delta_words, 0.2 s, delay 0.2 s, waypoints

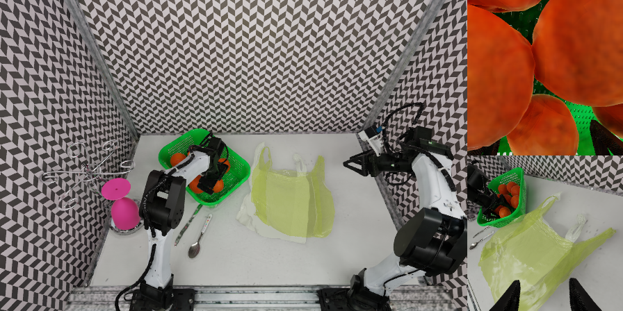R 379 643 486, -67 58 47, 72 35 60, 48. L -88 857 544, 7 98 19, 49 -20 85, 90. Camera 903, -1 78 63, 100 1 0

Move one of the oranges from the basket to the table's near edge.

R left 1 near 1 cw 1 close 1 L left 1 down 8 near 3 cw 1 tipleft 1 close 1
